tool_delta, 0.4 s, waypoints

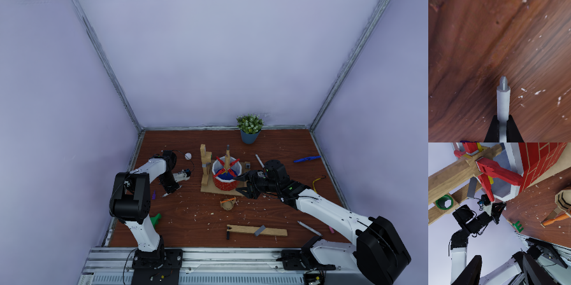R 81 714 355, -82 49 28, 21 73 -65, 49. L -237 868 401, -1 100 -5, 57 -4 -82, 10. Camera 895, -2 77 64, 100 3 0

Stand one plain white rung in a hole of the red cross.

R500500500500500500501 L503495479504503500490
